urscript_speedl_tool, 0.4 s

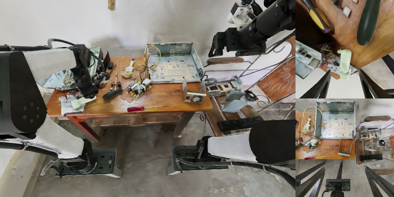R 268 240 364, -1 86 51, 100 -2 5, 92. L -287 478 380, -22 96 18, 59 28 -76, 62. Camera 560, 2 81 58, 100 -2 0

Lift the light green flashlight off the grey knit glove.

speedl(in_tool([-0.022, -0.129, 0.061, -0.03, -0.03, 0.27]), a=5) # right
rq_move(13) # right
speedl(in_tool([-0.004, 0.002, 0.089, 0.01, 0.01, 0.05]), a=5) # left
rq_move(85) # left
